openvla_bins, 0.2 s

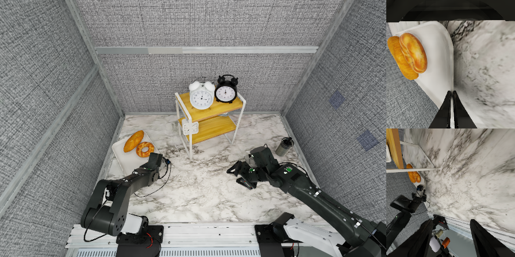R 181 212 754, -58 27 77, 68 68 28, 66. L -248 229 924, -37 11 92, 45 89 7, 5. Camera 880, 0 -64 -77

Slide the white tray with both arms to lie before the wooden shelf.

135 127 127 127 128 128 183 138 134 122 127 125 125 0
